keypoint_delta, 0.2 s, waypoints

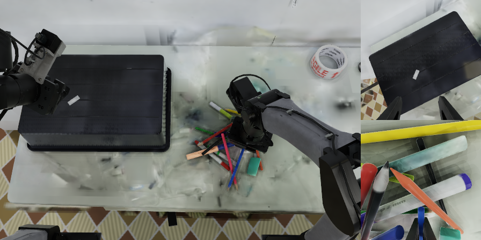R 171 852 261, 1 100 -2, 92 -2 -39, 6. L -273 611 319, 19 84 52, 88 9 -46, 51. Camera 877, -1 93 37, 100 1 0

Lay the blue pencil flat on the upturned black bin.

R501473499494498511483501517 L557527535528482495572460529
